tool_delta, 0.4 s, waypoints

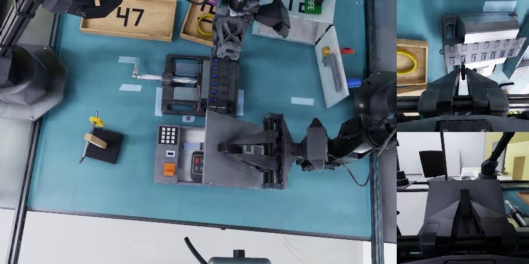R 78 620 90, -100 -7 5, 4 1 100, 14. L 51 701 342, -23 94 -25, -1 -26 -96, 7. Camera 790, 1 98 20, 100 -1 0

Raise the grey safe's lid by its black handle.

R528500466500517500494 L501485499496498499493
